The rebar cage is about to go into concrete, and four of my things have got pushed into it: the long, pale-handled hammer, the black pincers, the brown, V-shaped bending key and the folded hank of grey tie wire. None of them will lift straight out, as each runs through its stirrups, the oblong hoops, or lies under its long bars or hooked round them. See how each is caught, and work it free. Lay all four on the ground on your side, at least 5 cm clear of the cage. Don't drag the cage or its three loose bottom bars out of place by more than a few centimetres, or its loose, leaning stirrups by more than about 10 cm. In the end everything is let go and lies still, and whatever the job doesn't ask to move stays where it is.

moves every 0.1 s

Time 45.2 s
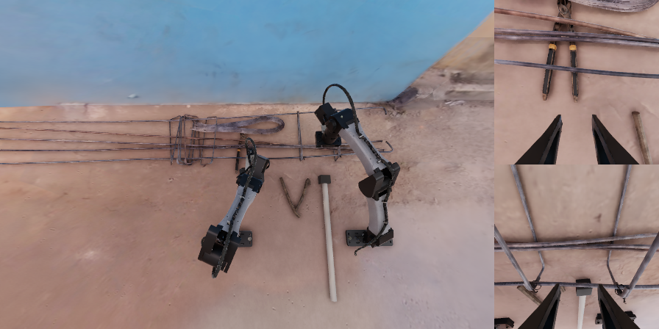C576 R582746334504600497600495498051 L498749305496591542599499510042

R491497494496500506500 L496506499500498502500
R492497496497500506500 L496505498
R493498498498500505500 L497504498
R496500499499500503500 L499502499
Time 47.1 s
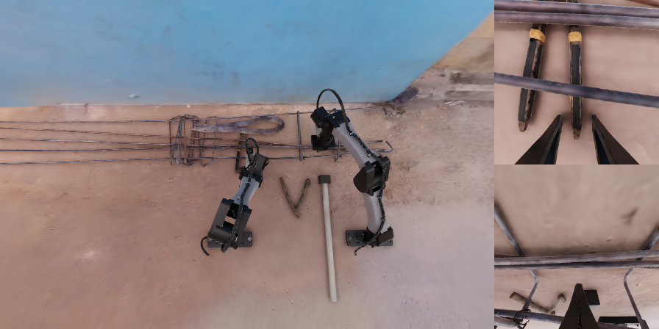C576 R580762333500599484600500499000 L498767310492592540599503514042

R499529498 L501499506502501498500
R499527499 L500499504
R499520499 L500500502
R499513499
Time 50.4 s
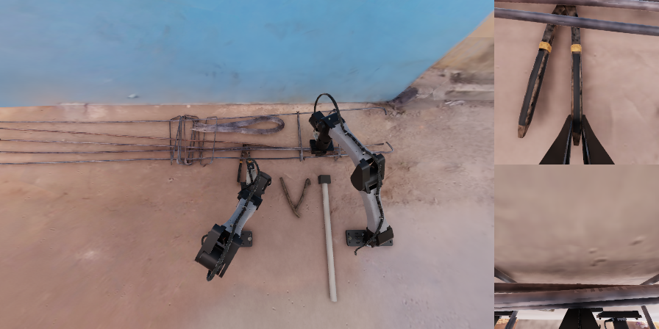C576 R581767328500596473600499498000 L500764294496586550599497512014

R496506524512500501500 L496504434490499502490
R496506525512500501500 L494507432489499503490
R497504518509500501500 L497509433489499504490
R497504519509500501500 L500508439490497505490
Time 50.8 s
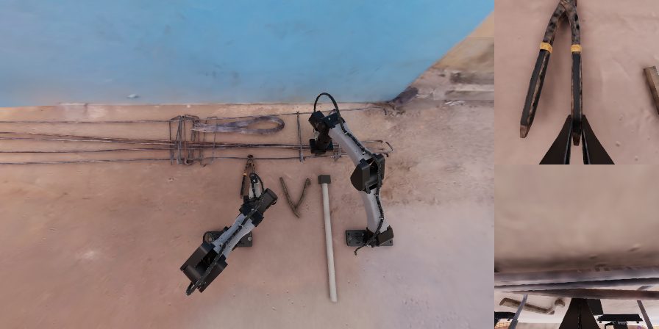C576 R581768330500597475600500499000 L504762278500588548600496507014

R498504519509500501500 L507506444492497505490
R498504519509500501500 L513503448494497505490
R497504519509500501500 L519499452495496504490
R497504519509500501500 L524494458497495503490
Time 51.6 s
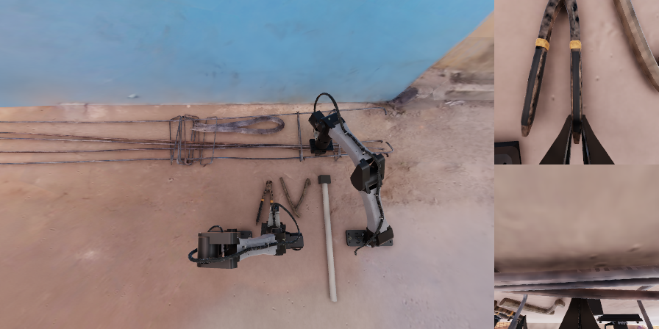C576 R581768329500597475600500499000 L522764246501592539600501496014

R498459511510500501500 L517486455504497499490
R498437511510500501500 L512486454505497499490
R507417508515496502500 L506488457505497500490
R518409498516493503500 L502491462506496501490
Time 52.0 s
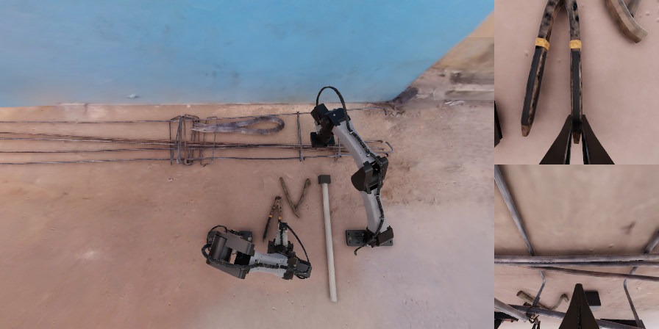C576 R579757336497599488600503501000 L529763228504593537600499491014

R535423478515488501500 L499496476506495501490
R540431479520485503500 L497500486506494502490
R540442483525482505500 L495502493505495502490
R535448491528481506500 L496503494504496502490
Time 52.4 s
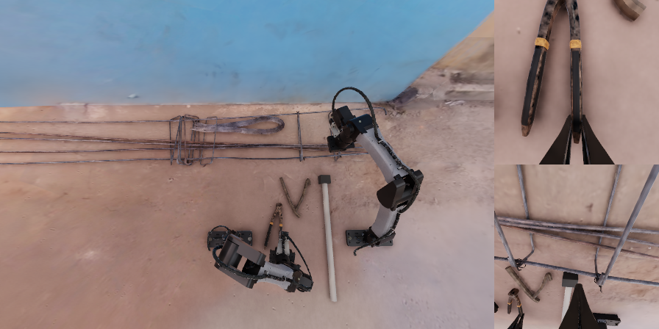C576 R593741328496600502599504513000 L530765222503591540600500493014

R529456496527482506500 L496501496503496501490
R524461497525483505500 L496498497502497501490
R516467498520485504500 L497496498501497501490
R511472496516488504500 L497496498
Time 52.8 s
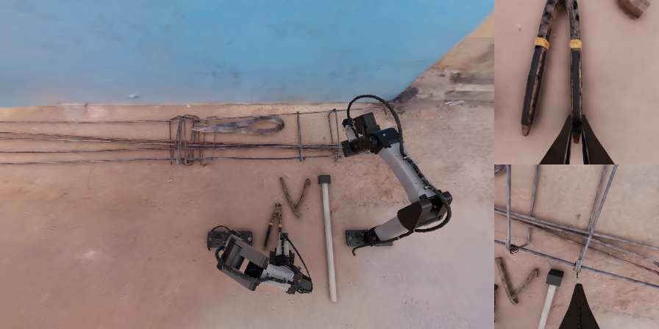C576 R602733328491597522596503528000 L530766221503591542600500494014

R504477496511491503500 L497496498
R501482493507494502500 L497496498
R498483493504496502500 L496496499
R498484491503498502500 L495497501
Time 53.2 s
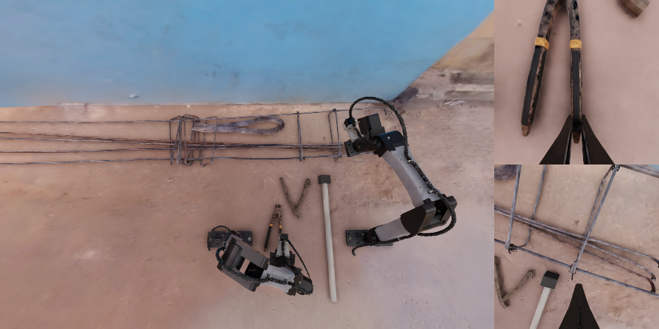C576 R603732329489596527594501533000 L530765220503591541600499496014

R498484489502499503500 L495497502
R498484489502499503500 L496498503
R498485490502499502500 L497498503
R498490492 L499498504
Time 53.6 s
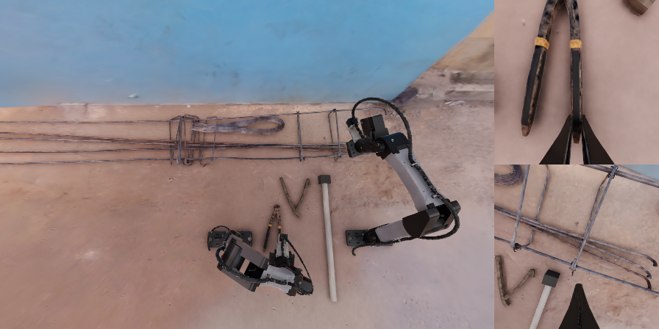C576 R603728328488595530594501533000 L529765220501591541600501496014

R499497493 L500498504
R499503495 L500498503
R499504496 L500498503
R499502499 L501498503
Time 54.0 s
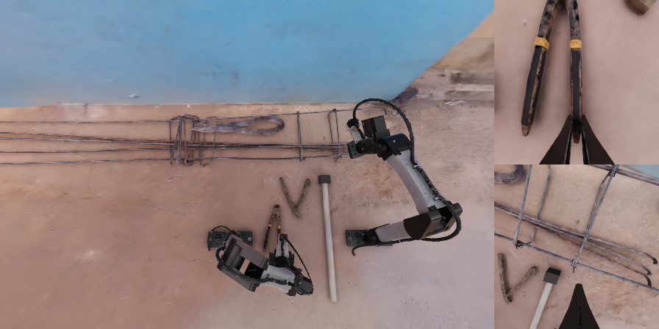C576 R603728327488595529594502533000 L529765220500591541600501496014

L501498503
L501499503
L501499503
L501499503
L501499502
L501499502
L501499502
L501499502
L501499502
hold
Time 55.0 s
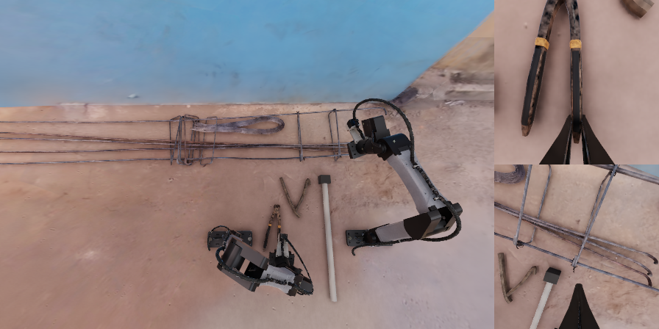C576 R603728326488595529594502533000 L529765220501591542600501496014

hold
hold
hold
hold
R499500501500500500540 L500500500500500500540
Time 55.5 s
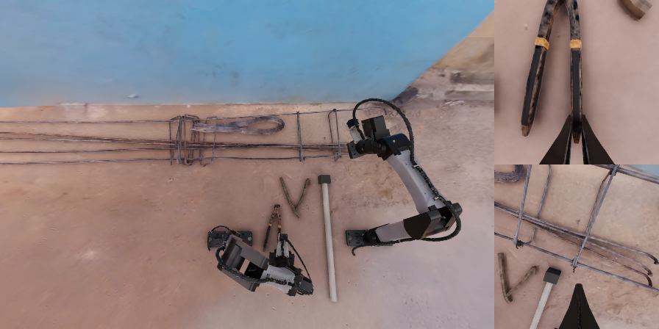C576 R603728326488595529594502533007 L529764221501590543600501496018

R500500501500500500540 L500500500500500500540
R500499501500500500540 L500501498498500500540
R500499501500500501531 L501504493495499499519
R500498501500500501524 L501504492495499499513
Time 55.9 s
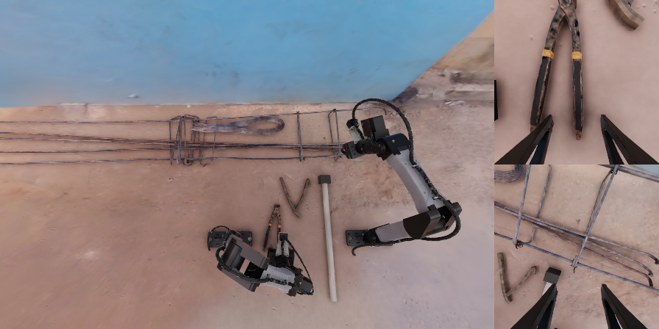C576 R603729326488595528594502533065 L528764222501589546600502495068

R500498501500500501509 L501504492495499499505
R500498501 L501504493495499499500
R501498501 L501504494495499499500
R501498500 L501503496497499499500
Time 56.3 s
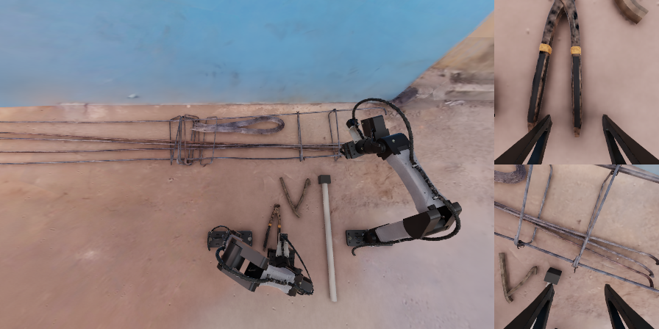C576 R602728327487595529594503534069 L529764221501590543600501496070

L500489497
L499475498
L497458505500502501500
L496446511501504502500
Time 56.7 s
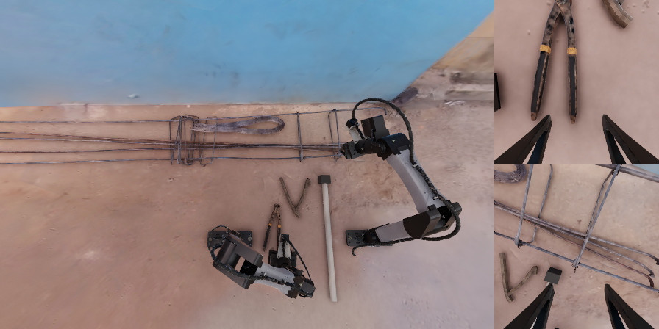C576 R602728326487595528594503534069 L531757220505592540600497495070

L488452537503510505500
L481463561504515508500
L476473578506520510500
L475479581508526511500
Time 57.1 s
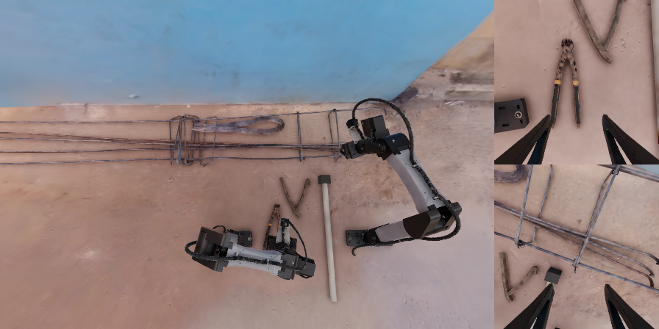C576 R602728326487595528594503534069 L527744237508592538599496489070

L479481579508530511500
L484482577508532511500
L487483575507534510500
L489486571505536509500
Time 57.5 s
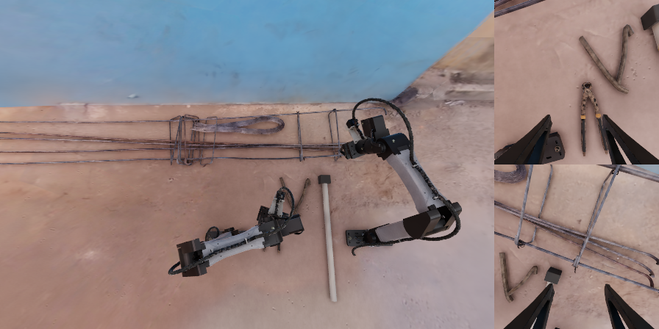C576 R602728326487595528594503534069 L518738264507591541596505472070

L488487570504538508500
L489486570503539505500
L489485571504539503500
L489486573505539501500
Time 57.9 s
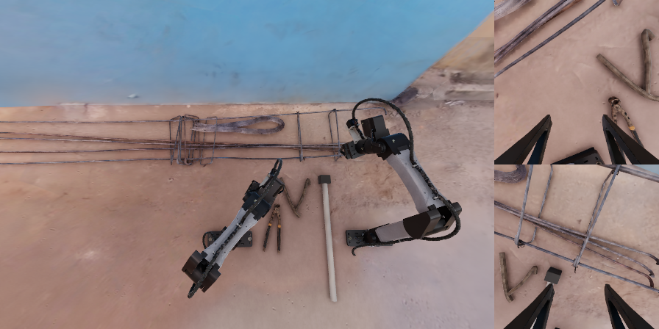C576 R602728326487595528594503534069 L508736286509593536586511451070

L484491572506538501500
L479493572506538501500
L476494573507537500500
L473495573508536500500
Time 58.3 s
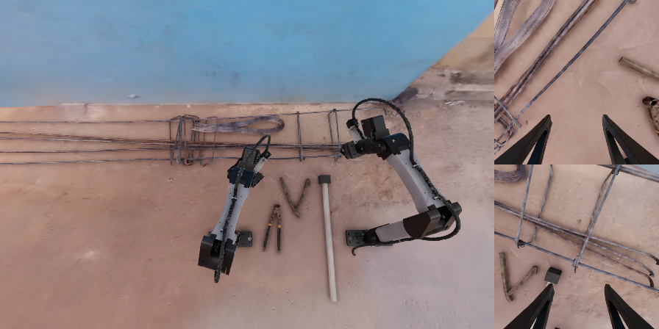C576 R602728326487595528594503534069 L497736308515594531570512430070

L471496573509534500500
L469497572508533500500
L469498572507532501500
L467501570506532501500
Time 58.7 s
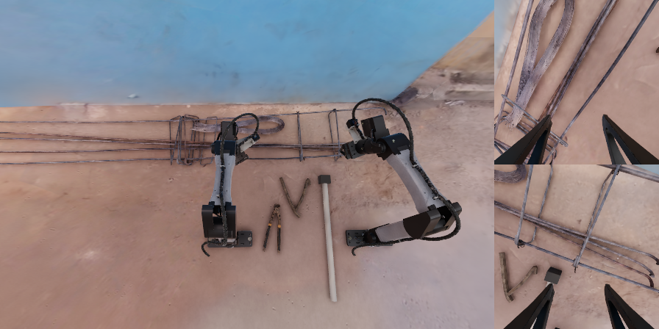C576 R602728326487595528594503534069 L484736332521593530549517415070

L471509566504531501500
L475517564503530501500
L483522556501527501500
L489525548500524500500
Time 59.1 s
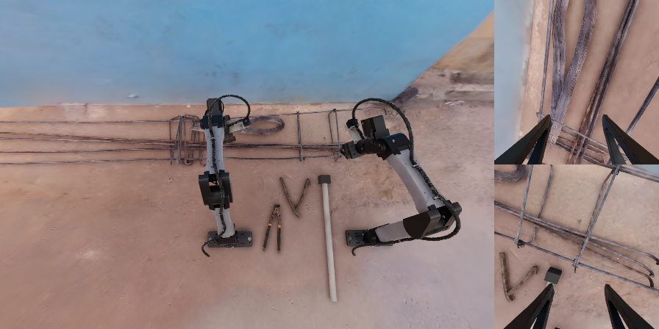C576 R602728326487595528594503534069 L475741355524593528526522406070

L495520534500519499500
L497516523499515498500
L499511509498510498500
L501507503498506497500
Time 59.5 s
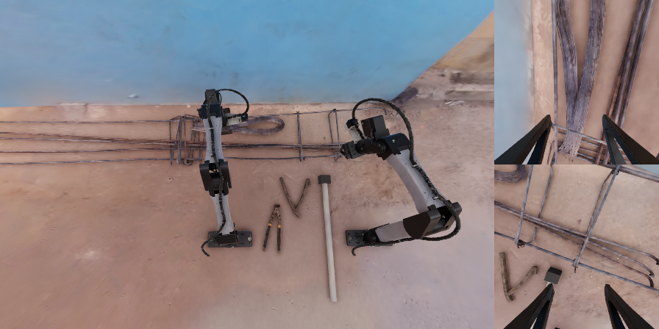C576 R602728326487595528594503534069 L474744364526593525512523403070

L502507498498503497500
L502506500499502497500
L501506502500501497500
L501506502500501497500
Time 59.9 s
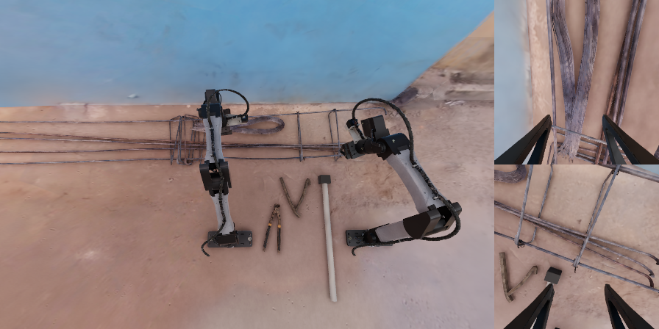C576 R602728326487595528594503534069 L474744363527593524511522403070

L501506502499500497500
L500506502
L500504502
hold
